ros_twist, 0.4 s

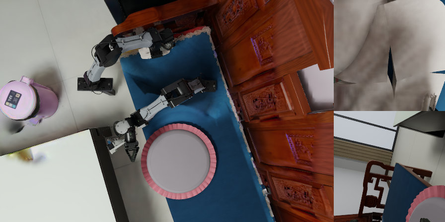R -401 45 215, -99 -10 -9, 6 27 -96, 54. L 206 -47 22, 6 5 -100, -97 -24 -7, 62. Camera -205 -127 1319, 4 0 -100, 2 -100 0

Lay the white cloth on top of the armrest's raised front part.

right_twist: {linear: {x: 0.000, y: 0.000, z: 0.000}, angular: {x: 0.00, y: 0.00, z: 0.00}}
right_gripper: {position: 0.054}
left_twist: {linear: {x: -0.010, y: -0.005, z: 0.040}, angular: {x: 0.02, y: -0.04, z: -0.09}}
left_gripper: {position: 0.058}
